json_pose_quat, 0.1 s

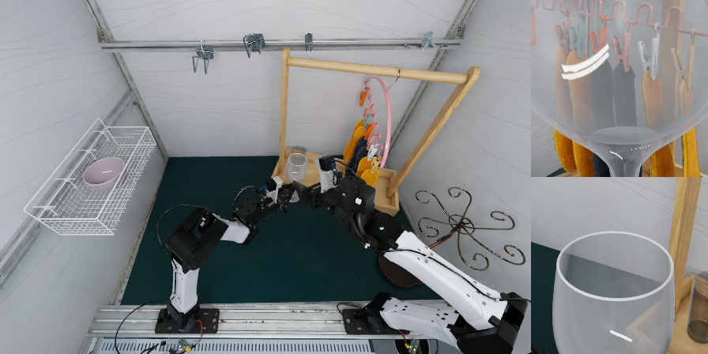R 310 -83 355, 87 44 -22, 45 -89 1, 91. L 370 -55 244, 49 -81 30, -86 -51 2, 6. Camera -130 40 866, 66 1 -75, 0 -100 -1
{"right": {"position": [0.310, -0.083, 0.355], "rotation": [0.144, -0.758, -0.184, -0.609], "gripper": 0.091}, "left": {"position": [0.370, -0.055, 0.244], "rotation": [0.404, 0.517, -0.284, 0.699], "gripper": 0.006}}

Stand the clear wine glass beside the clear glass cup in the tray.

{"right": {"position": [0.310, -0.082, 0.354], "rotation": [0.145, -0.758, -0.184, -0.609]}, "left": {"position": [0.373, -0.053, 0.246], "rotation": [0.400, 0.516, -0.280, 0.704], "gripper": 0.000}}
